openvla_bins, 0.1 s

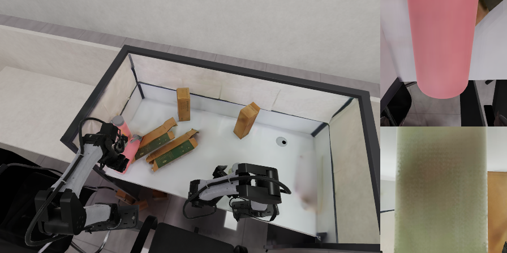R 191 211 884, 63 -30 71, -71 -60 37, 91. L -334 172 912, -7 48 88, 93 34 -11, 82. Camera 982, -1 -50 -86

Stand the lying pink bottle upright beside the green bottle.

126 130 128 126 126 129 254 128 128 131 128 128 127 227
